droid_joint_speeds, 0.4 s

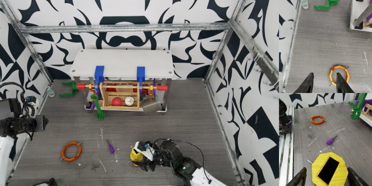R joints 42 43 15 0 -25 -13, 152 -69 132, 30 85 -43, 94 -33 1, 70. L joints 16 60 65 -58 7 10, 269 364 227, 58 5 -82, 9 -100 0, 40. Camera -110 -83 889, 63 0 -77, -1 -100 -1

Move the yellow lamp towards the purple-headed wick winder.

[0.00, 0.00, 0.00, 0.00, -0.01, 0.00, 0.29, 0.00, 0.00, 0.00, 0.00, 0.00, 0.00, 0.57]
